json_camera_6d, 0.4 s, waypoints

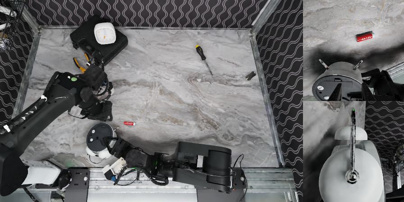R -163 163 779, -82 -33 46, -29 -44 -85, 54. L -170 64 755, 26 46 85, 93 11 -34, 29. Camera 852, 1 -37 -93
{"right": {"position": [-0.163, 0.163, 0.779], "rotation": [-0.483, 0.835, -0.265, -0.294, -0.439, -0.849], "gripper": 0.054}, "left": {"position": [-0.170, 0.064, 0.755], "rotation": [0.256, -0.878, 0.403, 0.932, 0.114, -0.343], "gripper": 0.029}}

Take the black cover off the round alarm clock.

{"right": {"position": [-0.164, 0.172, 0.794], "rotation": [-0.455, 0.843, -0.285, -0.295, -0.445, -0.846], "gripper": 0.013}, "left": {"position": [-0.194, 0.090, 0.760], "rotation": [0.272, -0.880, 0.390, 0.926, 0.129, -0.356], "gripper": 0.030}}
